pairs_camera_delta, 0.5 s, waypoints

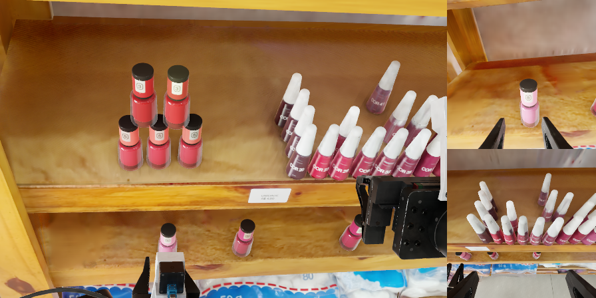R 190 37 516, -16 -31 94, 99 -1 16, 94. L -85 165 704, -12 -70 70, 98 4 20, 41. Camera 704, 11 -63 -77

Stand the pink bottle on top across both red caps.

R: position x=+0 y=+0 z=+0 grip=+1 | L: position x=+4 y=-36 z=+22 rotation rx=+1.8 ry=+2.6 rz=-1.1 grip=+1
